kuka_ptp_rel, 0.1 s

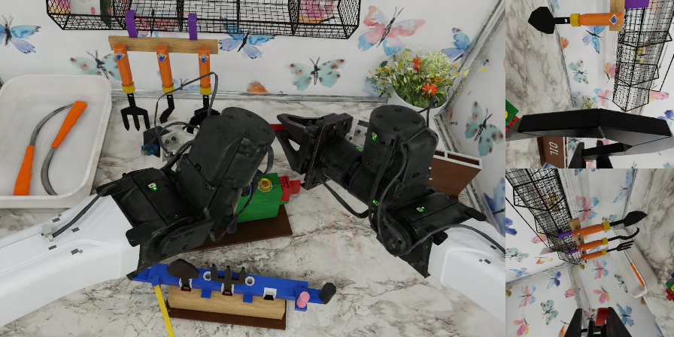R joints 24 79 54 11 -15 102, 385 -89 283, 76 61 -21, -33 9 -94, 23. L joints -53 97 83 -12 -36 -107, 373 -24 287, 91 -21 -36, 35 -9 93, 12. Camera 1 -4 698, 59 -7 -80, -3 -100 6

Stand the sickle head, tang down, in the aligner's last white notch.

R: PTP_REL {A1 -0.36, A2 -0.30, A3 -0.26, A4 -0.43, A5 -0.77, A6 -0.40}
R: GRIP(24.4)
L: PTP_REL {A1 0.06, A2 0.03, A3 0.03, A4 0.00, A5 0.06, A6 0.03}
L: GRIP(0.0)
